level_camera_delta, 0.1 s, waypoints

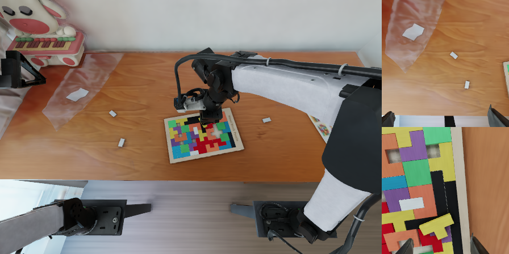R 43 502 277, -22 97 6, -6 -8 100, 56. L -358 254 223, 0 90 43, 100 -1 2, 92. Camera 558, 0 91 42, 100 0 0

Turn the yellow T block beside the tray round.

R498517499496463502500 L500500500
